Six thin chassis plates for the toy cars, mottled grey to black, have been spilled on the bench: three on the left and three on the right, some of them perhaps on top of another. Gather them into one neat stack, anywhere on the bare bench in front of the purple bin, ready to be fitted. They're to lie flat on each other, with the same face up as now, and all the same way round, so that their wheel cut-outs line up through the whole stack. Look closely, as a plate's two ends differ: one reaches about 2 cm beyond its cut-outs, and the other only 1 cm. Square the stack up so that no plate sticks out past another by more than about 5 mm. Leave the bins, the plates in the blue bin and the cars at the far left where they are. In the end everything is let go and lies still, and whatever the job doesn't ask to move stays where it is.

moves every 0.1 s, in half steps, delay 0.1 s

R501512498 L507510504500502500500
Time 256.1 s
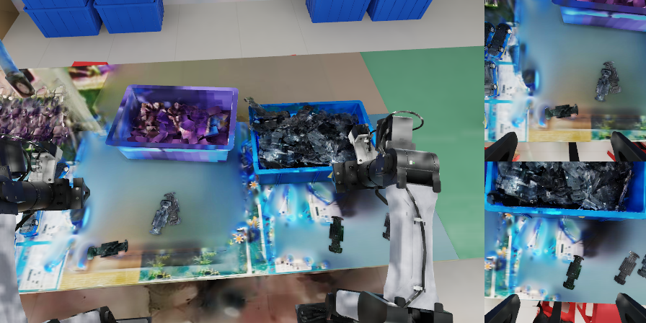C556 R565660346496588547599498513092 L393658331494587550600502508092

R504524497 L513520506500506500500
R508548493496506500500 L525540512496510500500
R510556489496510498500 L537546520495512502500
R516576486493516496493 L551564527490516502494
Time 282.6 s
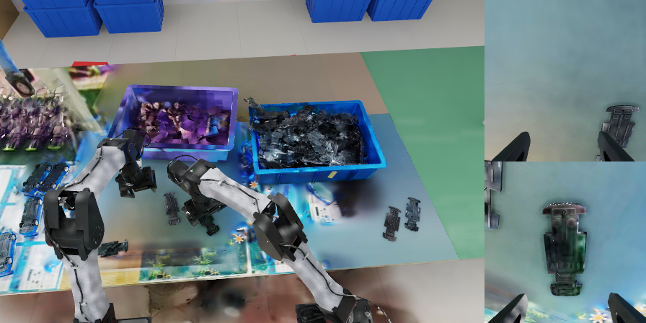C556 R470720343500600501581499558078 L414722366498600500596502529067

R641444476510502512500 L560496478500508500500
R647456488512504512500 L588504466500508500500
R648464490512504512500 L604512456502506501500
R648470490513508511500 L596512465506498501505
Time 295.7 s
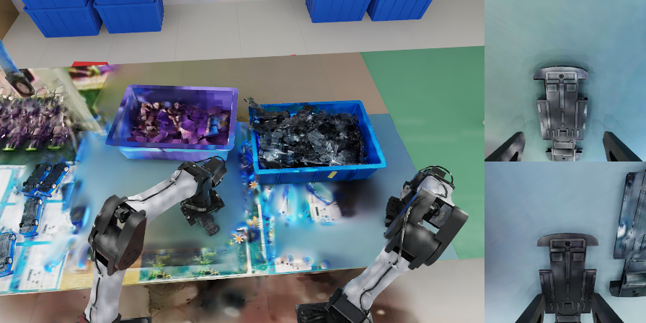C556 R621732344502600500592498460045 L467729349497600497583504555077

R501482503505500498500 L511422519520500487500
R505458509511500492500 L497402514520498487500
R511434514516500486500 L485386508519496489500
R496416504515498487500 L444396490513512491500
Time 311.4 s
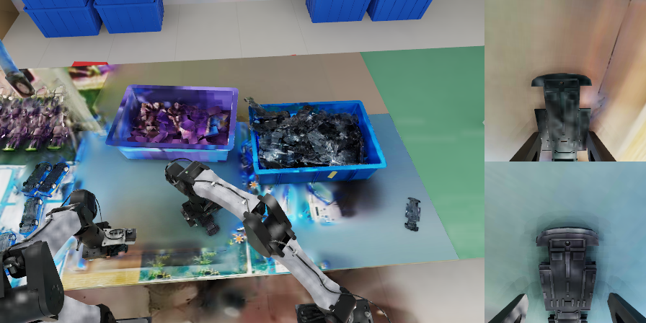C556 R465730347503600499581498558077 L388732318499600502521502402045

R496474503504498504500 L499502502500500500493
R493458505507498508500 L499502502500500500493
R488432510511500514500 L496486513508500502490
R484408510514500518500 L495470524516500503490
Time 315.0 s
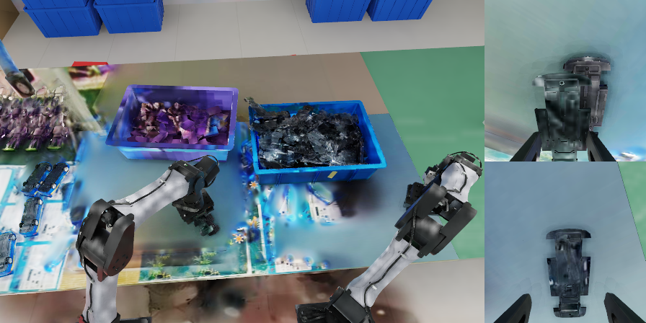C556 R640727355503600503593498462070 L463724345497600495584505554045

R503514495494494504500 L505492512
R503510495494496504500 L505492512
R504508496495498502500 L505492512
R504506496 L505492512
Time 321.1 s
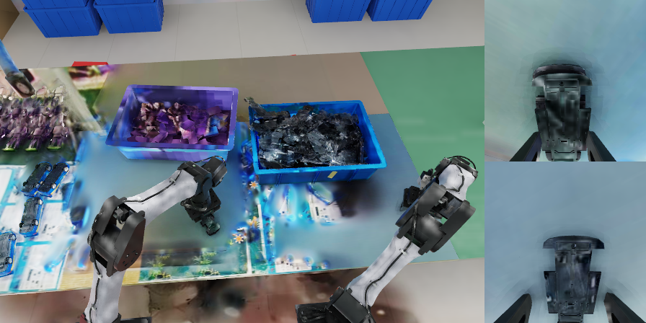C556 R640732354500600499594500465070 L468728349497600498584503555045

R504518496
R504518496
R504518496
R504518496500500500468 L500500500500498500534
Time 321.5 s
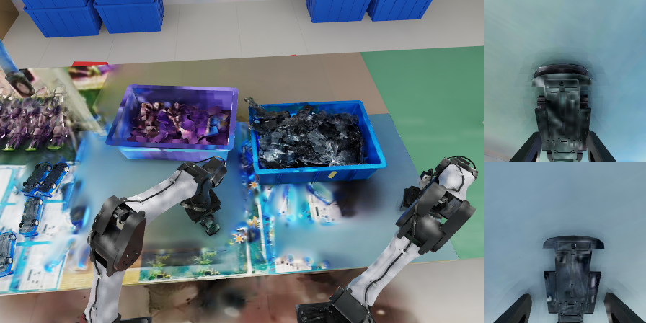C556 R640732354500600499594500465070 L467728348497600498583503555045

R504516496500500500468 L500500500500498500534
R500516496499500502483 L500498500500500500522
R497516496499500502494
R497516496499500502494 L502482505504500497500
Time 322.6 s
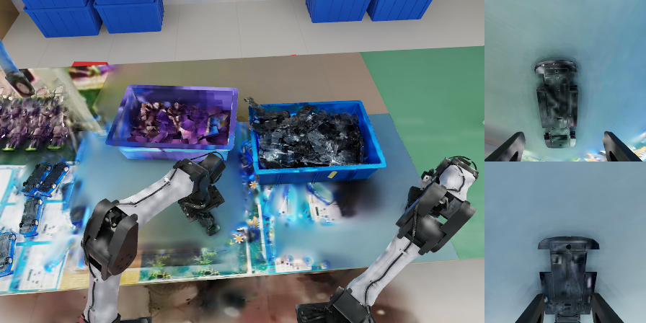C556 R641731354502600499593498465045 L468719350502600504583496556077

R442398469512498488500 L374410471500482500500
R407408458511496492500 L352428461494480504500
R369428458508492493500 L347444453491480505500
R352440470508490493500 L348452452492482503500
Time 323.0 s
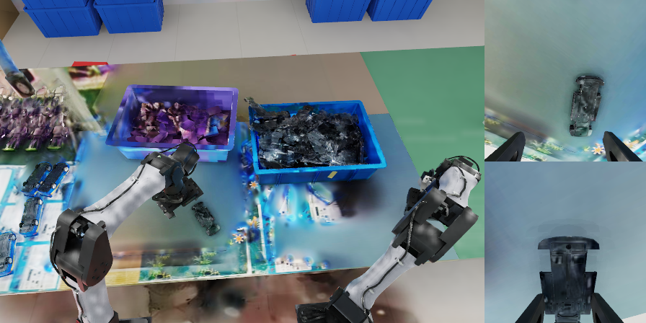C556 R628721345502600500594498467045 L447710349500600504574497567077

R342450482511488492500 L350456451492480503500
R344456486511486492500 L353458450492478503500
R346462487512482493500 L374462453493480501500
R345466488512478495500 L389468454493482501500
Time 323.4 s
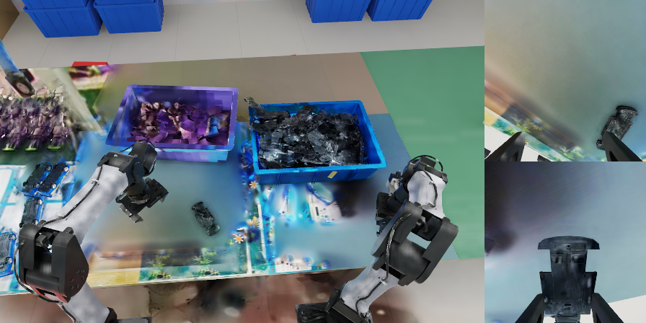C556 R603716341502600500598498478045 L425707345499600500563501577077

R342472487509472495500 L416472458494486499500
R339474487508468497500 L434472463496488500500
R336480484505462498500 L452474467498492499500
R337482478503460499500 L462474468500494500500
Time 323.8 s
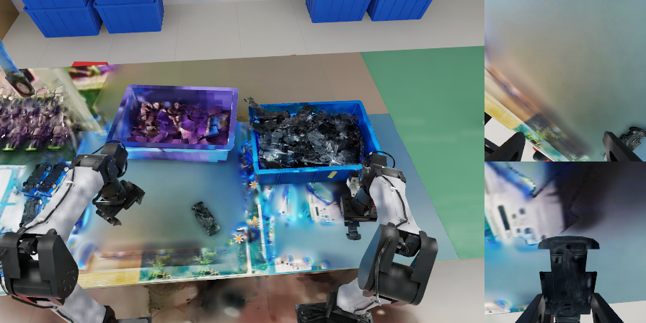C556 R576713340502600503600498501045 L411706342498600497554504584077

R337486473500458500500 L477474473
R340488472498458499500 L487474476
R341488475498460499500 L495474479
R342488480498462499500 L495474479
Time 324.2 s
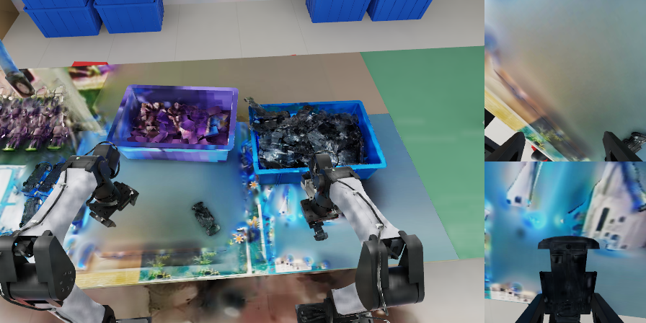C556 R548713338501600503595498532045 L408706341498600496551504586077

R343490494498466499500 L496474480
R341490502500470500500 L496474480
R342492504500478500500 L496474480
R341494506498484499500 L495474479
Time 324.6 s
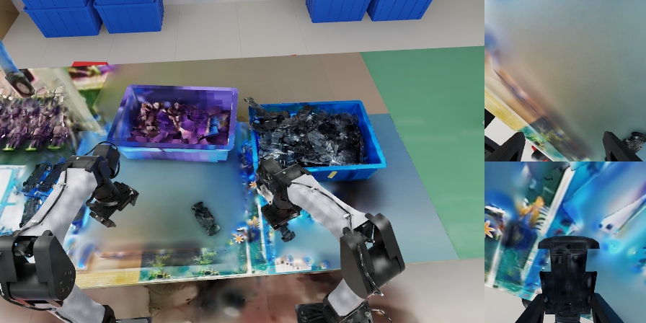C556 R520713337501600502583498556045 L408706341498600496551504586077

R342496509498490499500 L495474479
R344500510496494498500 L495478484
R349504512 L495484487
R354508515495504497500 L497486487
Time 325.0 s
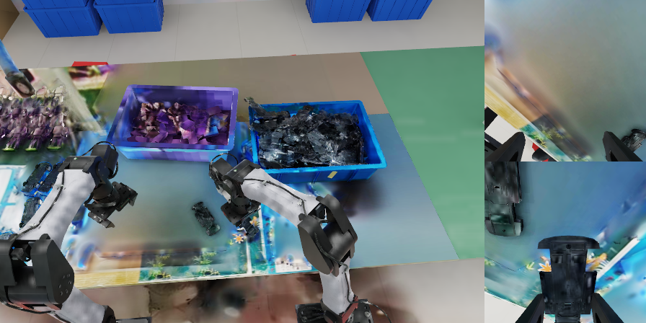C556 R492715341500600502576498566045 L408705340498600497552503585077

R383512516493510496500 L497486487
R411516514491512496500 L496486489
R453516506492514494500 L496486489
R473516500492514494500 L496486489
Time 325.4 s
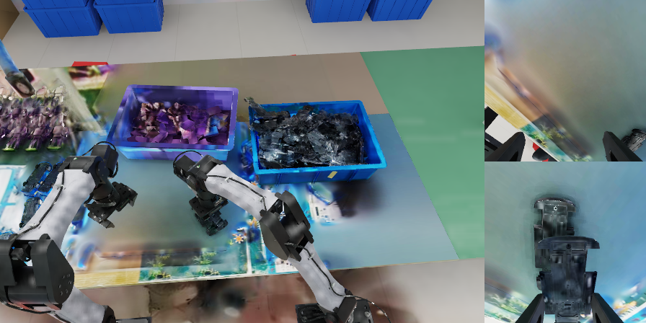C556 R469720348499600503576499565045 L408705340498600497552504585077

R489512490492510494500 L496486489
R490508488494506495500 L496486489
R495502484495504497500 L497488492
R497498483495504497500 L498490495
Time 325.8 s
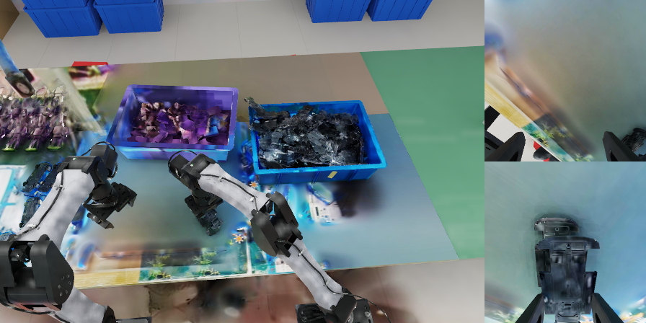C556 R467722350501600502578498563045 L407704339498600496552504585077

R500494482496504498500 L499494497
R499494484496504498500
R497494483
R497494483
R497494483
R499494484
R499494484
R499494484
R499494484
R499494484
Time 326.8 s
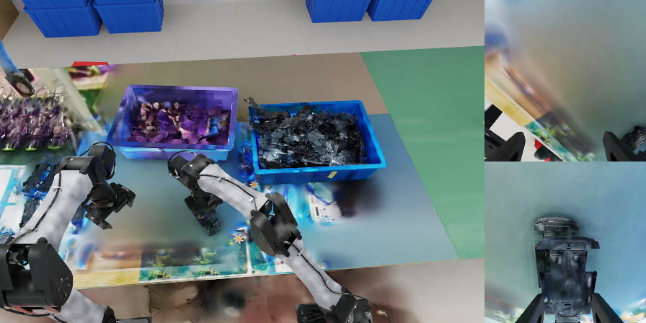C556 R467723349502600501578498562045 L407703338498600496552504585077

R498494486
R498494490
R498494495
R498494499
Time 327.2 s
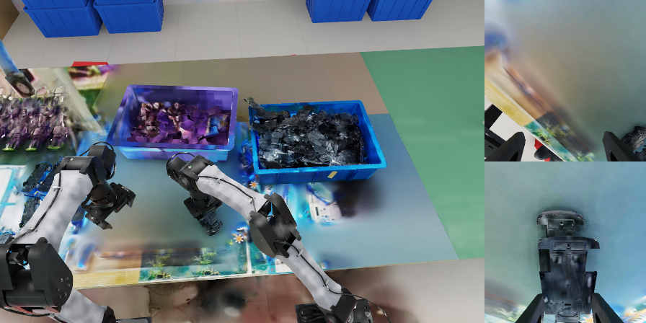C556 R467723347503600500579498562045 L407703338498600496552504585077

R498494499
R498494499
R497494501
R497496501
R497496501
R497494501
R497494501
R497494501
R497494501
R490500502
R484508501499504502500
R481518502
R483530498496506500500
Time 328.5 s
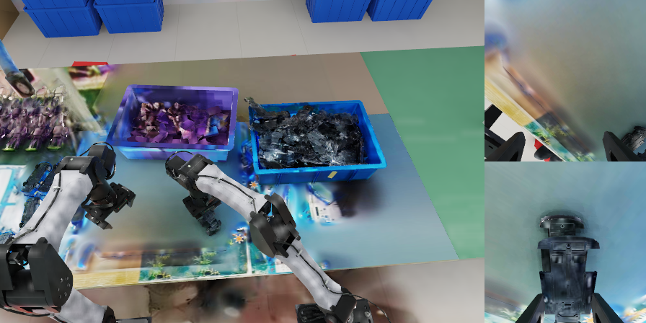C556 R466722348502600501579498561045 L407703338498600497552504585077

R489532495
R494526495
R495518497
R495518497
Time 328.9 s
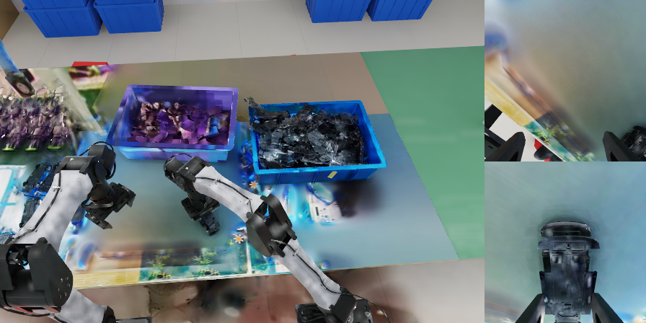C556 R465725348502600500581498559045 L407703339498600497552504585077

R495518497
R495518497
R494516499
R494516499
R494516499
R494516499
R494516499
R494514499
R493514501
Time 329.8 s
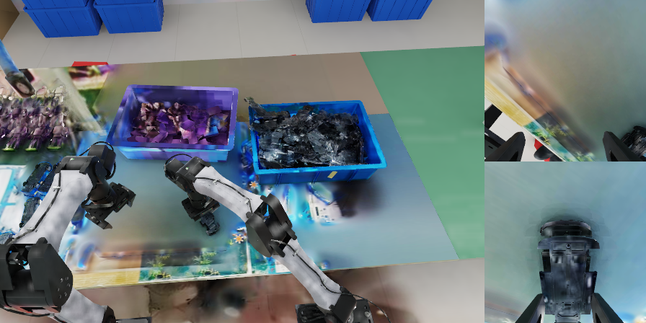C556 R465725348503600499581498559045 L407703339498600497552504585077

R493514501
R493512501
R493512501
R493512501
R492510503
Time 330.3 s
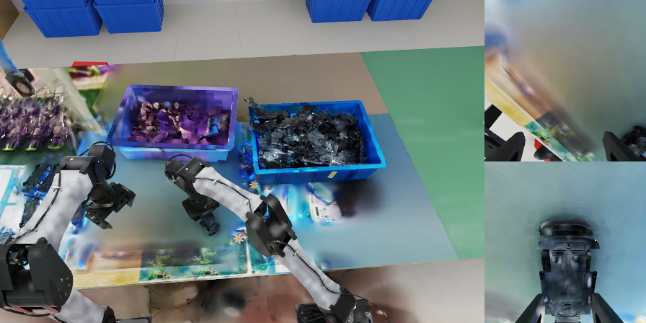C556 R465726347503600499581498559045 L407703339498600497552504585077

R490510502
R492508503
R495508502
R495508502
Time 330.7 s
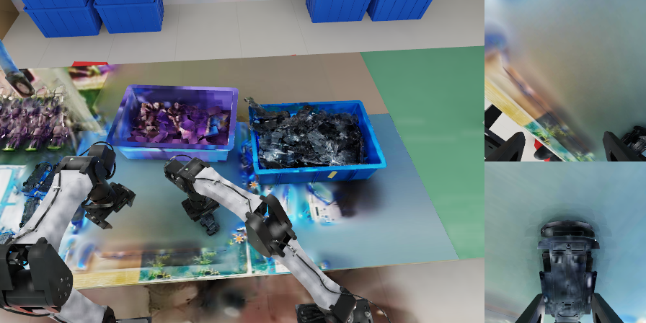C556 R465726347503600499581499559045 L407703339498600497552504585077

R495508502
R495506502
R495506502
R495506502
R495506502
R495506502
R495506502
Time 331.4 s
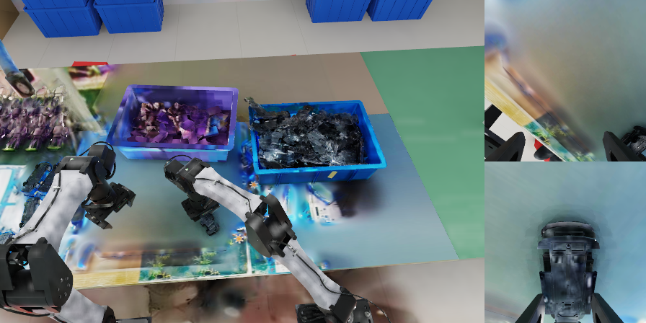C556 R464726348502600499581499559045 L407703339498600497552504585077

R497506501
R499506502
R500506500
R500506504
R501506507502500501500
R501506507
R501506507
R503502508
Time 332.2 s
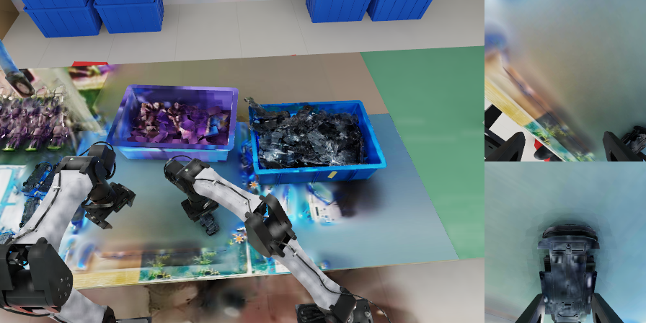C556 R464727348502600499581499559045 L407703339498600497552504585077

R501498507
R504500506
R504498506
R504498506
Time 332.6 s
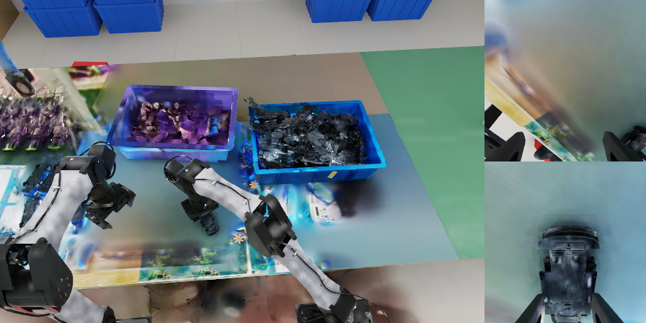C556 R464728348502600499581499559045 L407703339498600497552504585077

R501496507
R501496507
R503496508
R501496507
R501496507
R503496508
R503496508
R501496507
R501496507
R503496508
R503496508
R503496508
R501496507
R501496507
R503496508
R503496508
R503496508
R503496508
R501496507502500501534
R502496505502500501534
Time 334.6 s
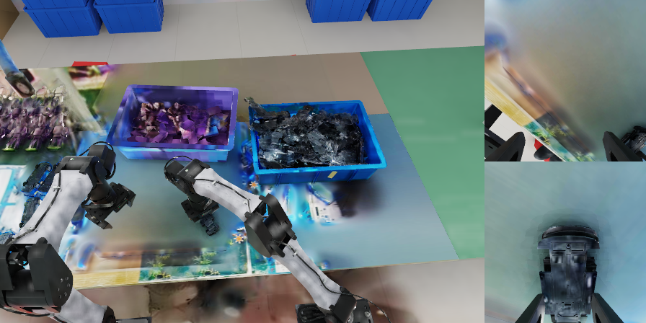C556 R464728348502600499581499559051 L407703339498600497552504585077

R502496505502498501521
R502496505
R502496505
R500496504
R502496505
R502496505
R501502503
R501508503
R502514501
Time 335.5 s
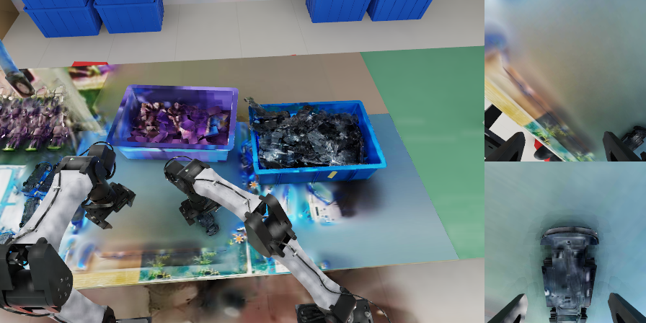C556 R464728348502600499581499559078 L407703339498600497552504585077

R502512501504500502500
R499508502504500504500
R496500504506500505500
R500500500500500500500
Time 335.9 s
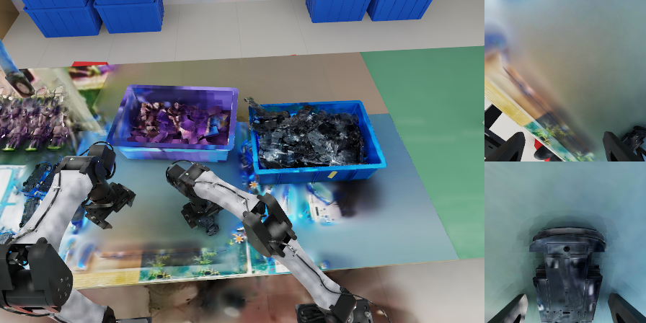C556 R465732347503600498581498559078 L407703339498600497552504585077

R500500500
hold
hold
hold
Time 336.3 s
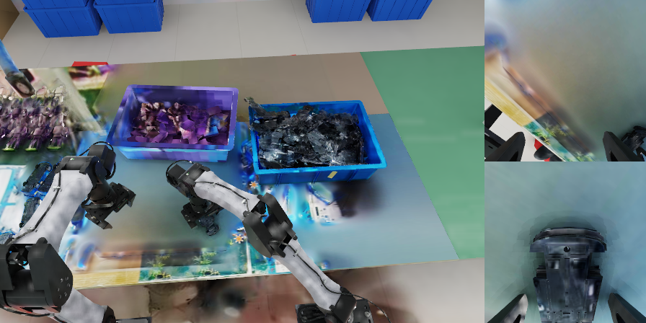C556 R465732347503600498581499559078 L407703339498600497552504585077

hold
hold
R504500497
R504500496
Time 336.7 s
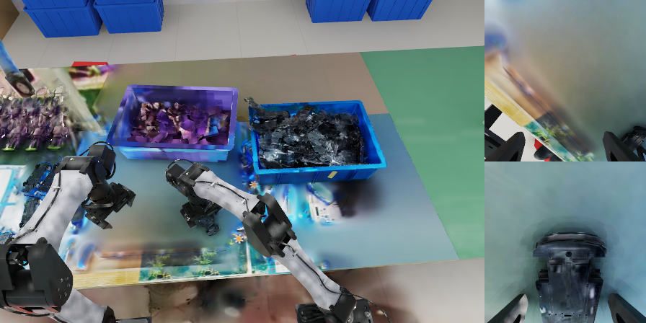C556 R464732348502600499581499559078 L407703339498600497552504585077

R504500496
R506502496499500497463
R507506495499500497463
R507506495499500497480
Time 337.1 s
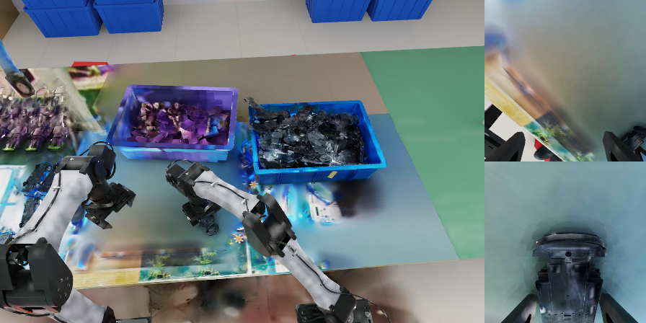C556 R464732348503600499581499559046 L407703339498600497552504585077

R506504496499500497495
R507504495499500497495
R505504494
R505504494499500497506
R507504495
R507504495499500497533
R507504495499500497533
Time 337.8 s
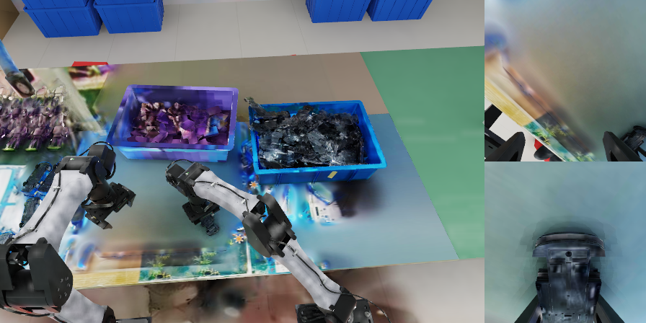C556 R464732348503600499581499559059 L407703339498600497552504585077

R506504496499500497520
R507504495
R506504496
R506504496
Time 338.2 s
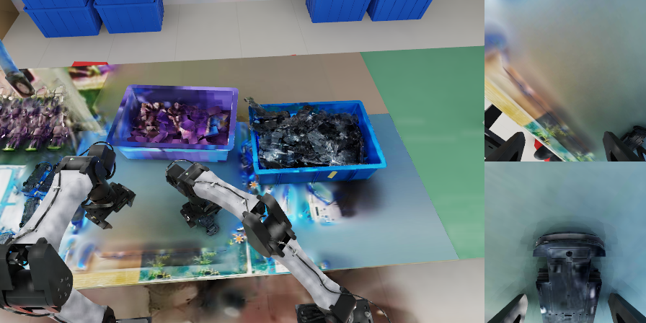C556 R464732347503600499581499559078 L407703339498600497552504585077

R506504496
R504498496
R504492497500500500500
R503486499
R500480500503500504500
R497464501504500506500
R496448504506500510500
R492424507511500514500
R488400510515500519500
R489382508514500518500
R490372506512500517500
R504364491512500512500
R521362475511500510500
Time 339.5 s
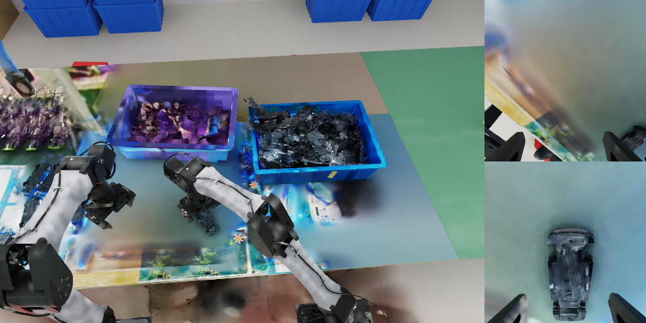C556 R462723349497600503581501559078 L407703339498600497552504585077

R537374456511500505500
R544380448515502505500
R542404451515502505500
R536424467518502504500
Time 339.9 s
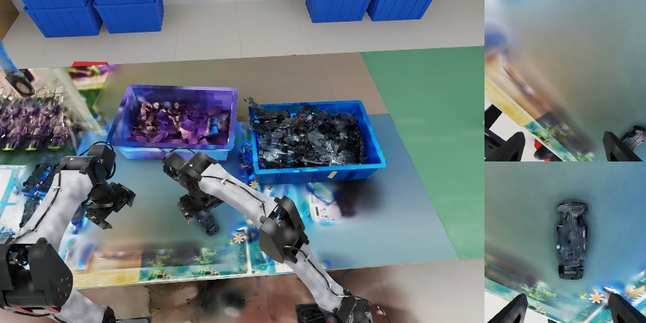C556 R466709342496600504580501560078 L407703339498600497552504585077

R526442484517502506500
R518452495517502506500
R507456504516502508500
R502458510517502511500
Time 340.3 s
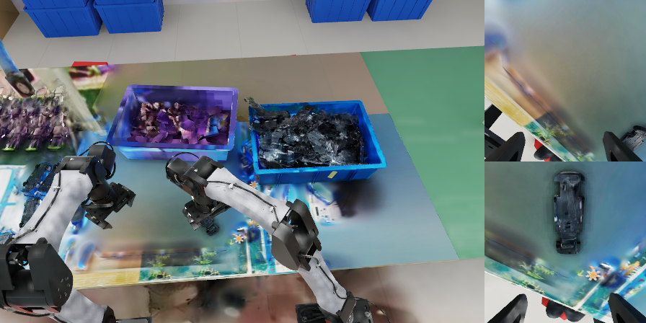C556 R472705336499600504580499560078 L407703339498600497552504585077

R498458513517502511500
R497458514517502511500
R497458516517502511500
R495458515517502511500
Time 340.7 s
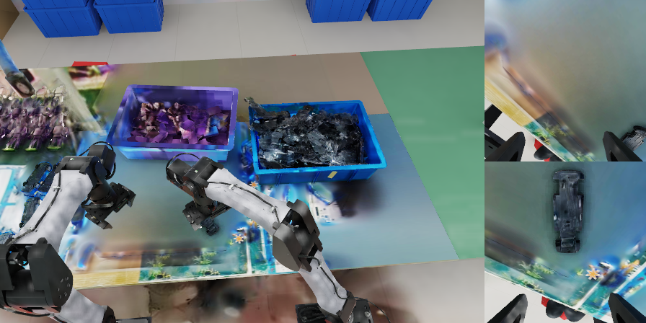C556 R472705336499600504580498559078 L407703339498600497552504585077

R495458515517502511500
R495458515516502512500
R495458515516500512500
R495458515516500512500
R496458513517500511500
R496458513517500511500
R496458513517500511500
R496458513516500512500
R496458513516500512500
R496458513514502512500
R497458514515500510500
R496456513515500510500
R495456515516500512500
R495456515516500512500
R495456515516500512500
R495456515516500512500
R495456515516500512500
R495458515516500512500
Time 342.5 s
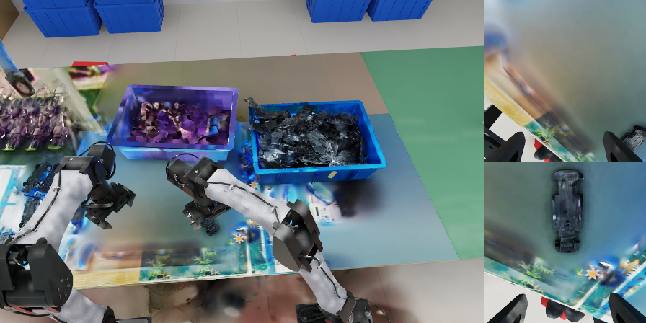C556 R472705336499600505580498559078 L407703339498600497552504585077

R496462513515500510500
R497474510510500507500
R498488508507500504500
R497492505
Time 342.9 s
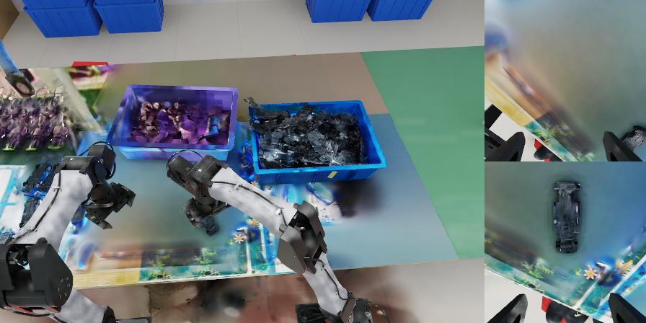C556 R472700337495599509581499559078 L407703339498600497552504585077

R497492505
R499492506
R500494504
R498494504
R500492504
R499490506
R497490505
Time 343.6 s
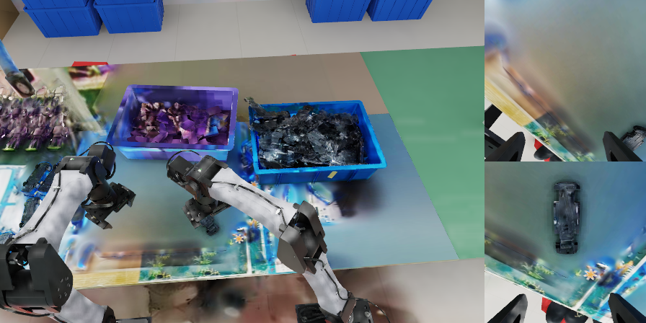C556 R472701337495599509581498559078 L407703339498600497552504585077

R498490504
R497490505
R498490504
R497490505
